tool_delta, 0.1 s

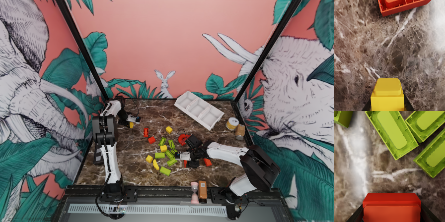R 143 869 293, -30 95 1, 4 0 100, 62. L -264 840 551, 17 98 0, -17 3 -98, 31. Camera 894, 1 77 63, 100 -1 0

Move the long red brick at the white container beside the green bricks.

R502497508501502498458 L500499506495509508469
